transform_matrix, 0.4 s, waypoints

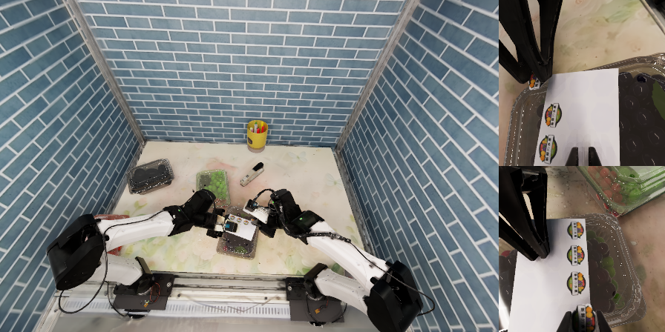R 201 -87 134, 29 64 -71, 94 -34 7, 16. L 184 -5 110, 8 -78 -63, -91 21 -36, 7. Camera -135 -52 866, 64 -1 -77, 2 -100 3
right matrix: 0.196 0.937 0.289 0.201 0.691 -0.341 0.637 -0.087 0.695 0.075 -0.715 0.134; gripper: 0.016
left matrix: -0.412 -0.908 0.075 0.184 -0.597 0.206 -0.776 -0.005 0.689 -0.364 -0.627 0.110; gripper: 0.007

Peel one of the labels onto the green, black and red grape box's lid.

right matrix: 0.220 0.931 0.290 0.209 0.689 -0.359 0.630 -0.077 0.691 0.061 -0.721 0.154; gripper: 0.013
left matrix: -0.378 -0.924 0.064 0.179 -0.643 0.212 -0.736 0.004 0.666 -0.319 -0.674 0.094; gripper: 0.006
